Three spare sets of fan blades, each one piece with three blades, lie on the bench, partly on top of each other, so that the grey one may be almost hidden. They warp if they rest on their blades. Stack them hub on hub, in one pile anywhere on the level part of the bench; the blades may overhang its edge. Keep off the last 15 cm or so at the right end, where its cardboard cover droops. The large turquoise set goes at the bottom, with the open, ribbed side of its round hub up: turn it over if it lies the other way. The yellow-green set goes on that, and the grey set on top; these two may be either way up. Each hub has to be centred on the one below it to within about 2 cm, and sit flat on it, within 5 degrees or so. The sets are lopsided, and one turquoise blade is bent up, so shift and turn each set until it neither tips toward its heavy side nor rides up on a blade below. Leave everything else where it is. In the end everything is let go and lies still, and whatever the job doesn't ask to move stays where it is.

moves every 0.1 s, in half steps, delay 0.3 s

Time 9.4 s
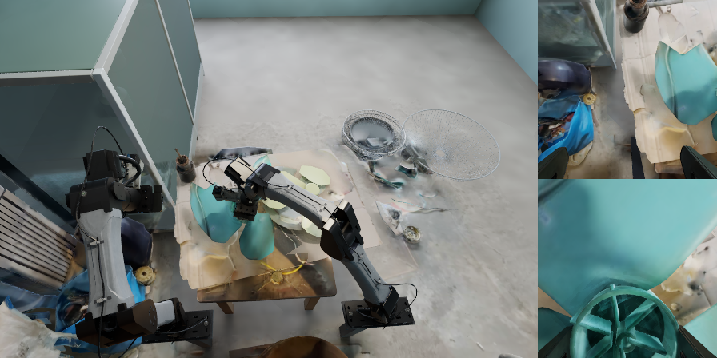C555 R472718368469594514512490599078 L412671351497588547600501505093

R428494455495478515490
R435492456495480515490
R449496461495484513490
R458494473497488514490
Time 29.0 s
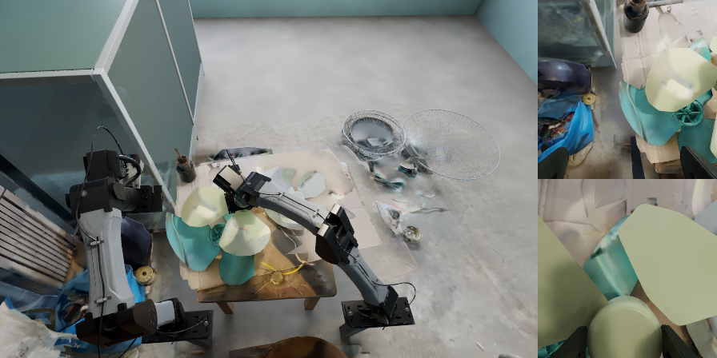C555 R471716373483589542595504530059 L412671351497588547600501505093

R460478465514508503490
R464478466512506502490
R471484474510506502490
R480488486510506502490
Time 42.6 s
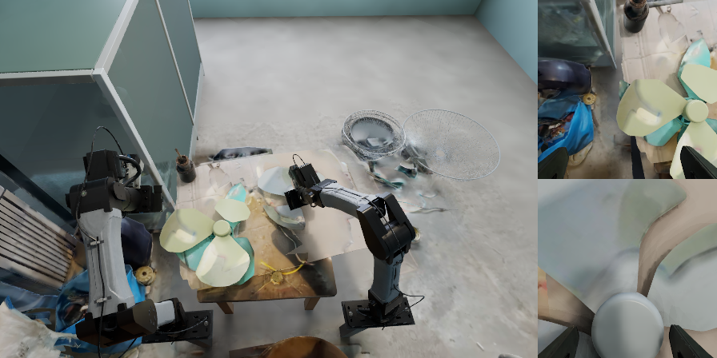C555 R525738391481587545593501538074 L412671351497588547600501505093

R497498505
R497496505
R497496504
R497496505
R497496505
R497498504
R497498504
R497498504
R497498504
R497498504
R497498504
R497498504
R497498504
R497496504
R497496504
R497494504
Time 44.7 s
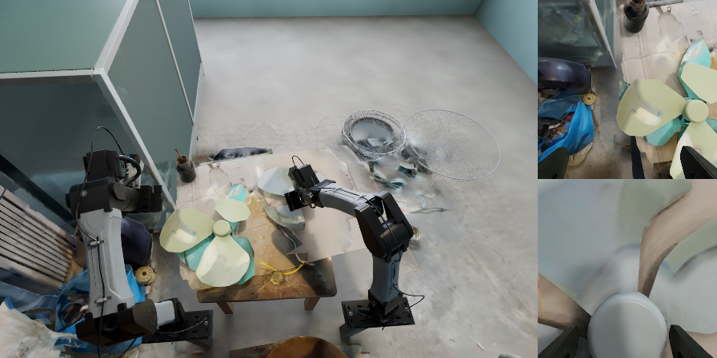C555 R525738390482588544593500538066 L412671351497588547600501505093

R497494504502500500460
R495480503
R495466503
R495446505
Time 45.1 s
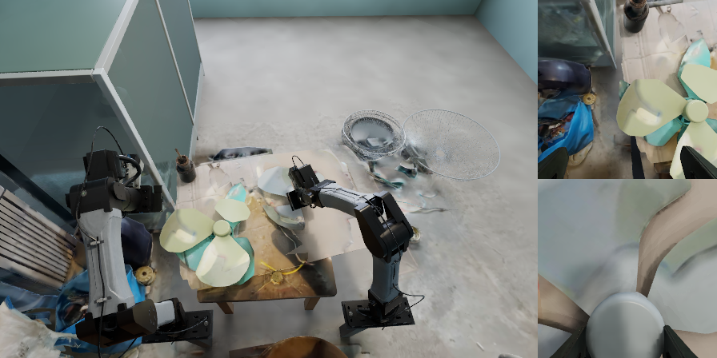C555 R525738390482588544593500538059 L412671351497588547600501505093

R492430509
R487408514507500506490
R483392513509498506490
R451380510513496509490
R423374507514492509490
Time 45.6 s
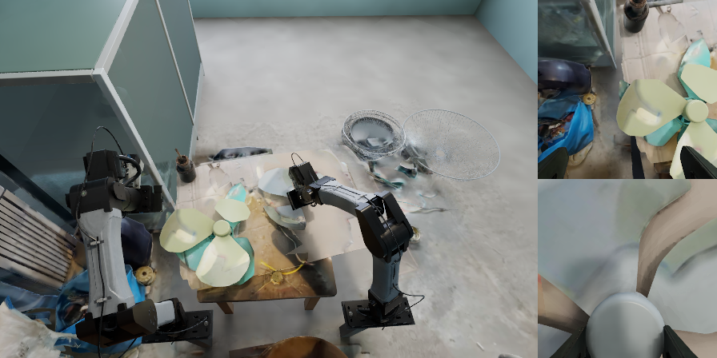C555 R525736389484590540593500538059 L412671351497588547600501505093

R404386499514490509490
R402408488513490509490
R413436484507494504490
R422458480504496501490
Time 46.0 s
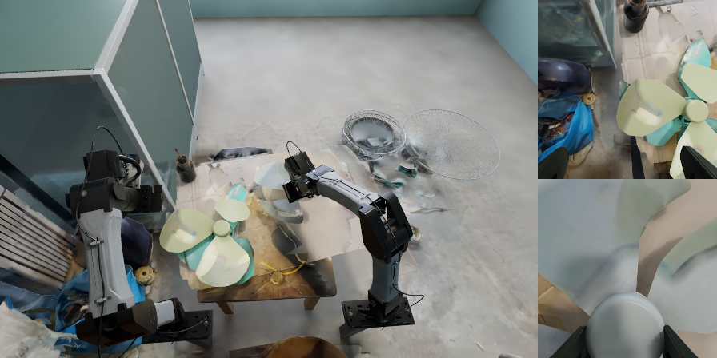C555 R519724391482590540591500541059 L412671351497588547600501505093

R421466478504496501490
R422462474504496501490
R420458470504496501490
R421458468506496501490
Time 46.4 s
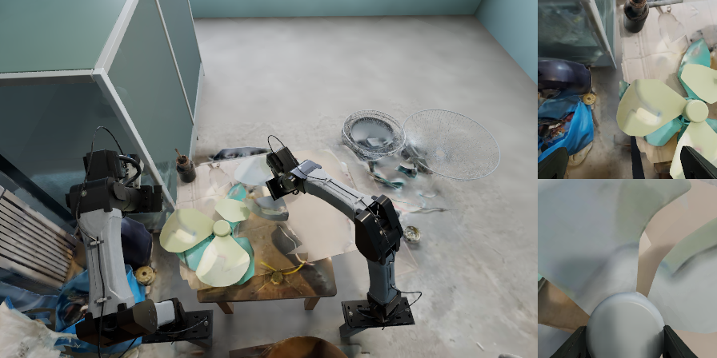C555 R504715388477589541588501547059 L412671351497588547600501505093

R421462466506496501490
R424466460506496501490
R427468457506496501490
R430468453506496501490
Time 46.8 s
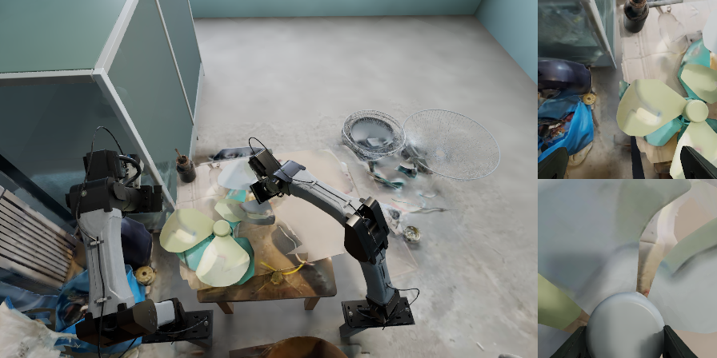C555 R491711382475589539585501553059 L412671351497588547600501505093

R431468449506496501490
R433470446506496501490
R436470444506496501490
R439474441505496503490
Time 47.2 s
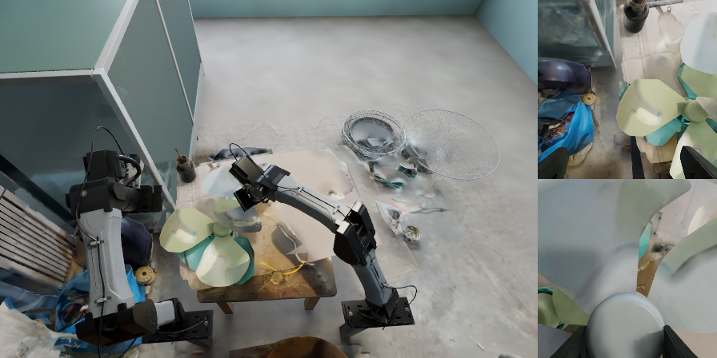C555 R477708373473589537581500558059 L412671351497588547600501505093

R442478443505496503490
R451480447
R464484458504500501490
R474494468
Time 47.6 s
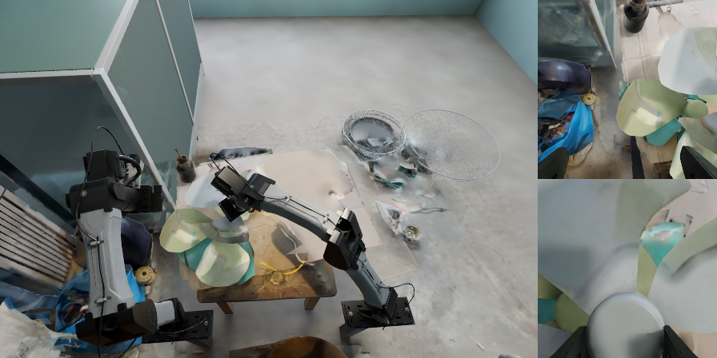C555 R467706363470589536577500563059 L412671351497588547600501505093

R482502478506502501490
R486506481506502501490
R491512482
R498516479
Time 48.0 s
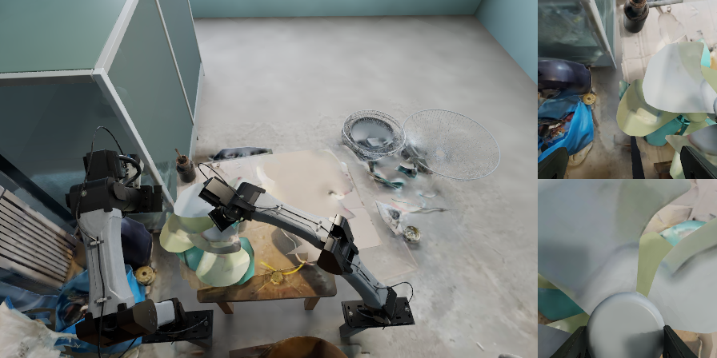C555 R461706357469589535576501565059 L412671351497588547600501505093

R498512481
R497510483
R497512483502502498490
R499510484
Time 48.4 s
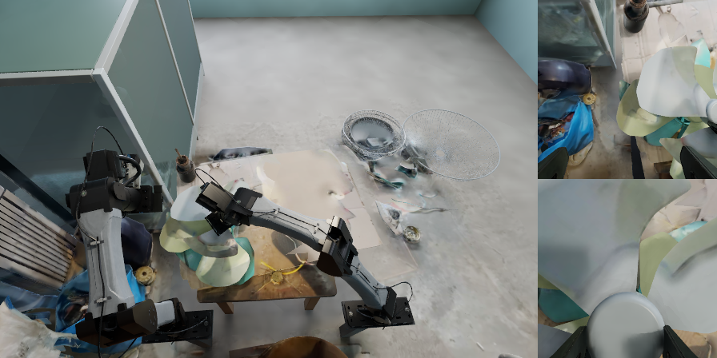C555 R459708355468588535575501566059 L412671351497588547600501505093

R500504488
R502502488
R504500491
R504500491
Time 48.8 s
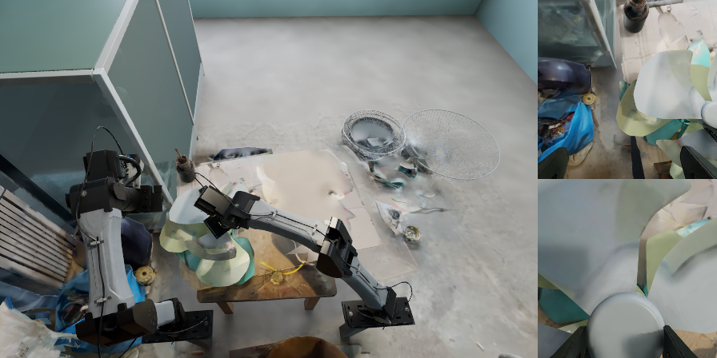C555 R458710354468588535575501566059 L412671351497588547600501505093

R504496491
R504496493
R504496493
R504496493
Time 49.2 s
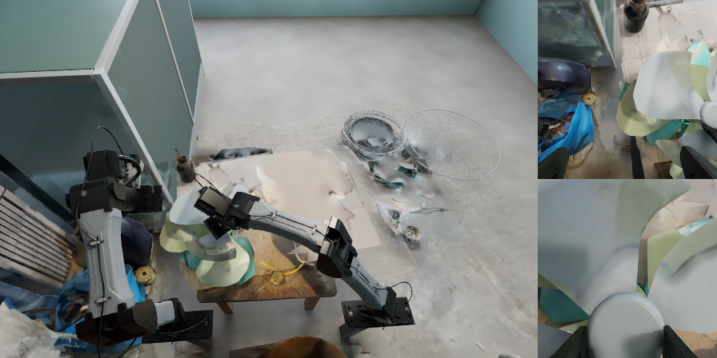C555 R458710354468588535575501566059 L412671351497588547600501505093

R504496491
R504496493
R504494493
R503492496
R503492496
R503492496
R503492496
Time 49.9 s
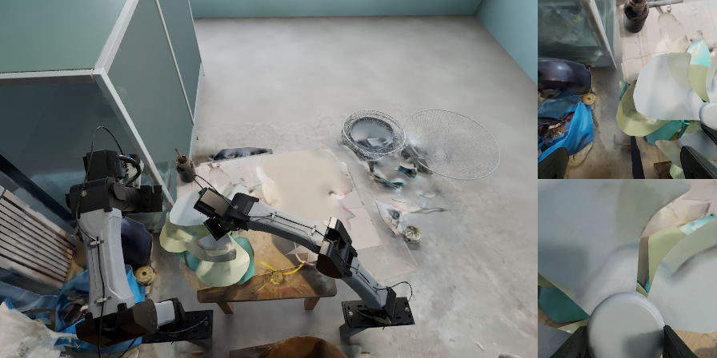C555 R458711353469588535575501566059 L412671351497588547600501505093

R503492496
R503492496
R503490496
R503492496
R503492496
R503492496
R503490496
R503490496
R503488496
R500486498
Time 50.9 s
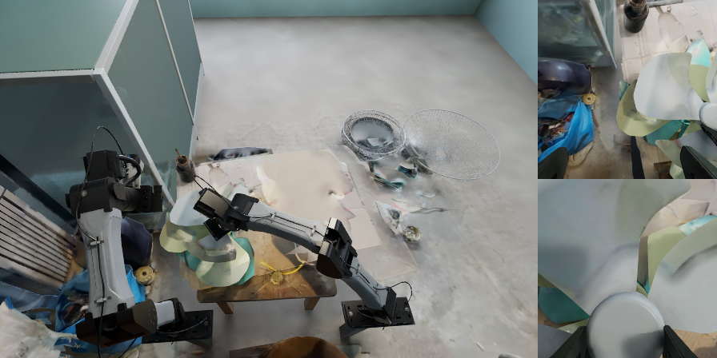C555 R458711353469588536576500566059 L412671351497588547600501505093

R502486498
R502492498
R505498497
R507498497
R509492496
R507484497503498505490
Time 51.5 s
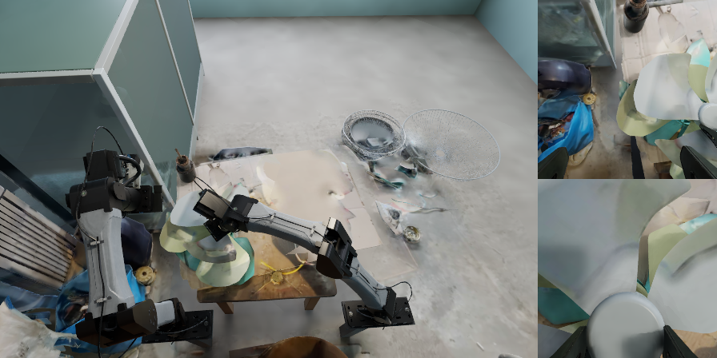C555 R458713353470588536576499565059 L412671351497588547600501505093

R507482497
R507488497
R507494497
R507494497
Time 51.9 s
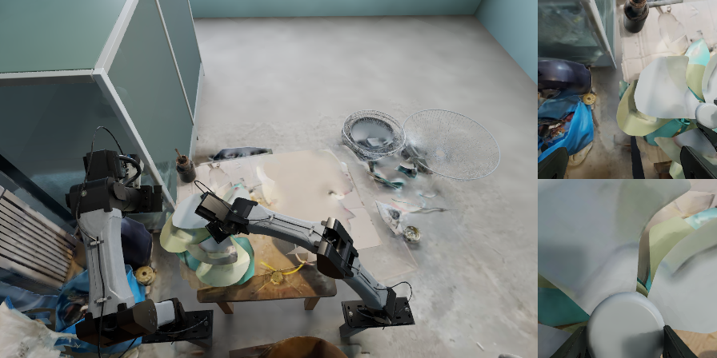C555 R459716353470588536576499565059 L412671351497588547600501505093

R507496497
R500500500
hold
hold
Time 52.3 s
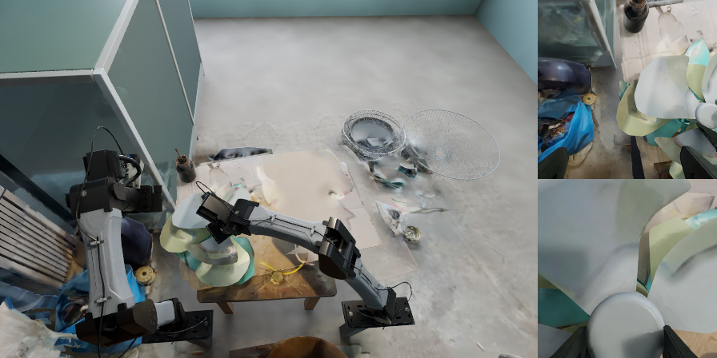C555 R459716353469588537576500565059 L412671351497588547600501505093

hold
R500500500500500500523
R500500500500500500523
R500500500500500500519
hold
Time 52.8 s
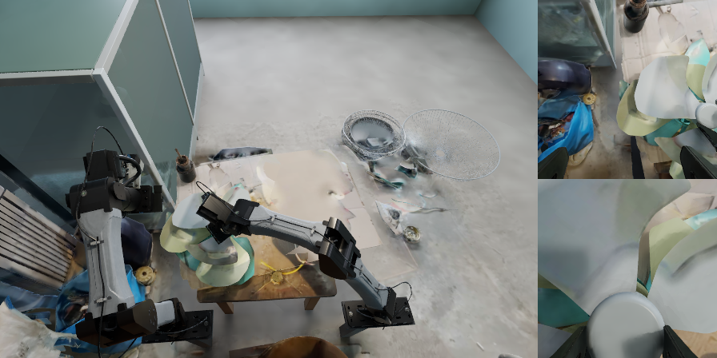C555 R459716353469588537576500565060 L412671351497588547600501505093

hold
hold
R500484500
R500468500
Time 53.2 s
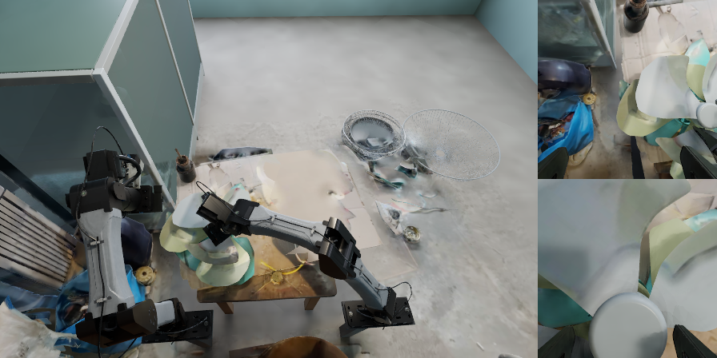C555 R459716353469588537576500565080 L412671351497588547600501505093

R498446502
R489432504
R492428509503500505500
R498436512501502504500
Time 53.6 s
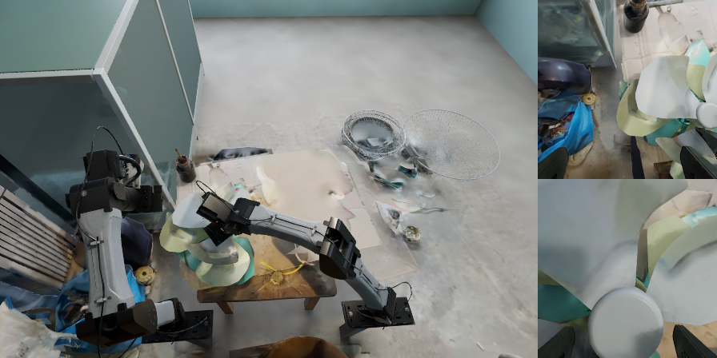C555 R460712352470588536576499565080 L412671351497588547600501505093

R531444529499508504500
R562446547499512506500
R583454552497516505500
R594444548498516508500
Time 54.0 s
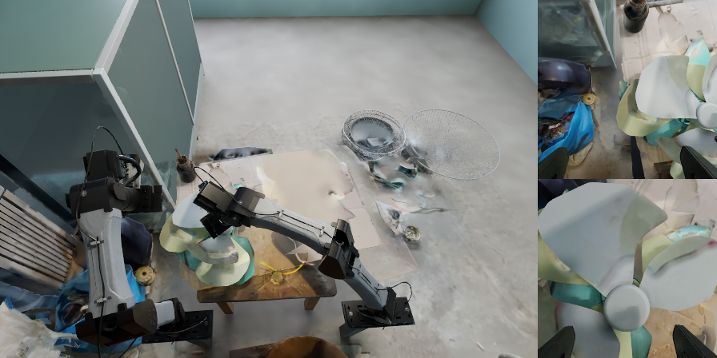C555 R460699352467587537576501565080 L412671351497588547600501505093

R585442536500512510500
R562458519498508508500
R553476513497506505500
R547490510495504503500
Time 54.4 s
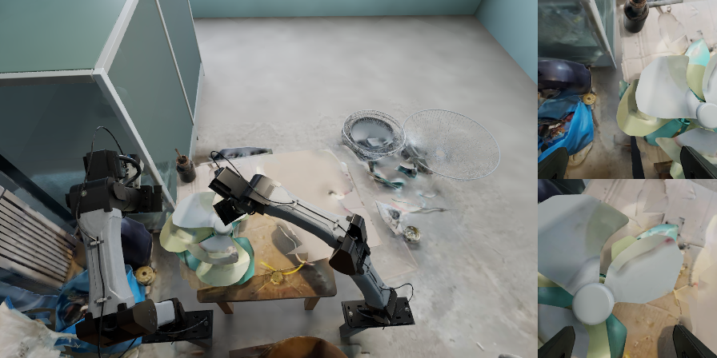C555 R473692361469586541582502557080 L412671351497588547600501505093

R547492510495504503500
R541486508497504505500
R536482505497502505500
R530484504
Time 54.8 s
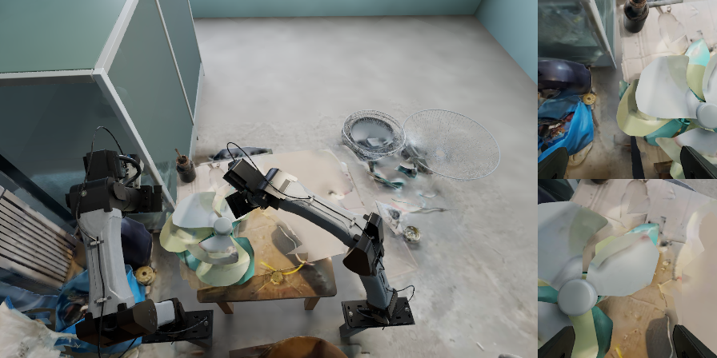C555 R479691363470586541584503554080 L412671351497588547600501505093

R526488503497500505500
R526490503
R526490503497502504500
R524488503
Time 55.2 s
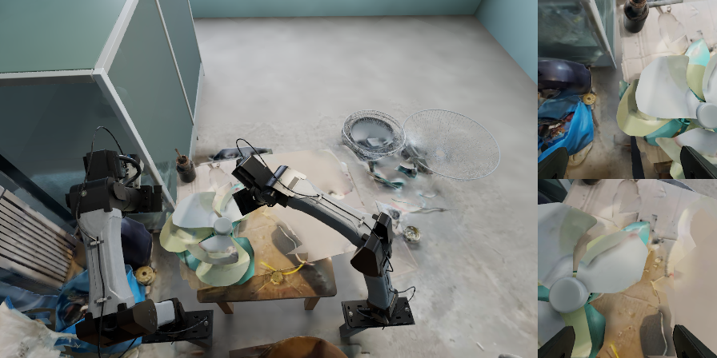C555 R484689364469586542585505552080 L412671351497588547600501505093

R518488502
R514490501
R510490500
R510492500
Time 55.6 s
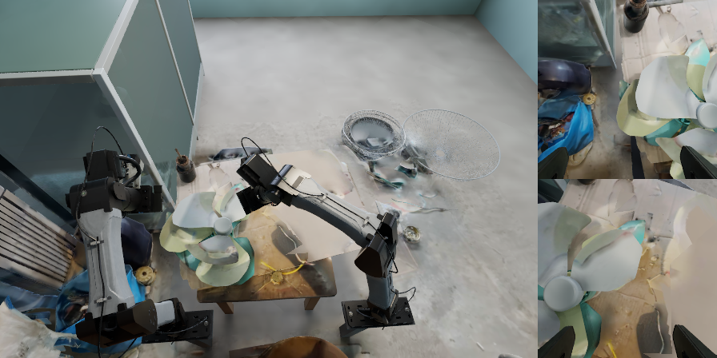C555 R487689365470586542586505551080 L412671351497588547600501505093

R510492500
R510492500
R510490500
R510490500
R510490500
R510490500
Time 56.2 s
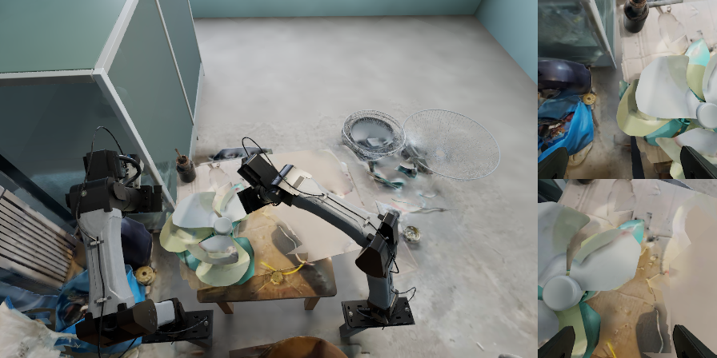C555 R487689364470586542586505551080 L412671351497588547600501505093

R510490500
R510490500
R510490500
R510490500
R508490502
R502494498
R500500498
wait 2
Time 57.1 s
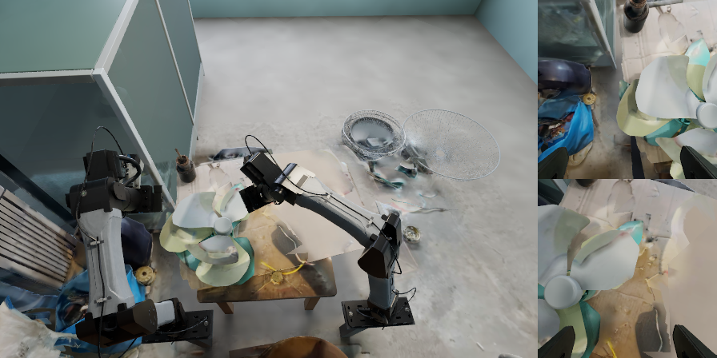C555 R488688365469585542586507551080 L412671351497588547600501505093

hold
hold
hold
hold
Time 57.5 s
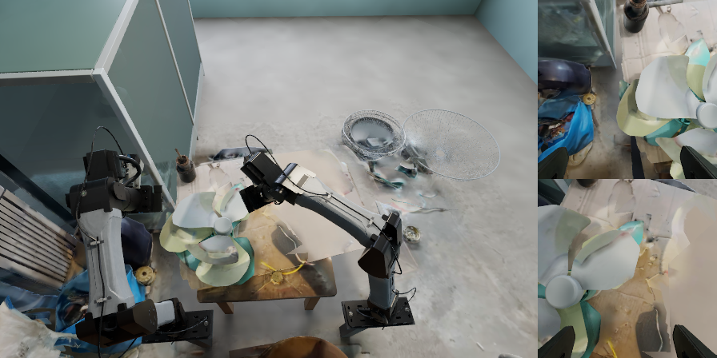C555 R488688365468585541586507551080 L412671351497588547600501505093

hold
hold
hold
hold
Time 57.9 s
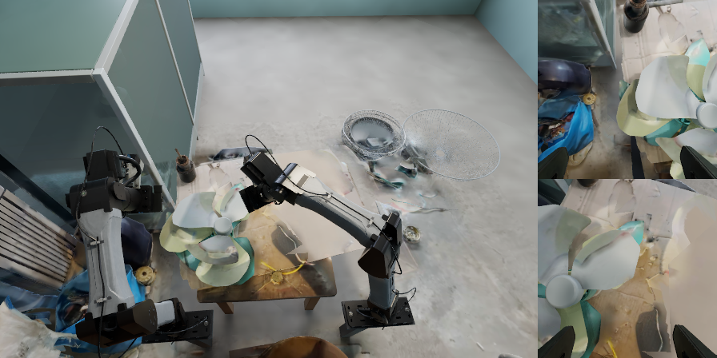C555 R488688365468585541586507551080 L412671351497588547600501505093

hold
hold
hold
hold
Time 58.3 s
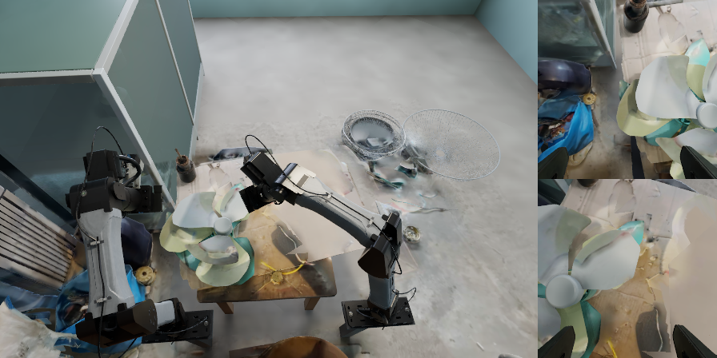C555 R488688365468585541586507551080 L412671351497588547600501505093

done
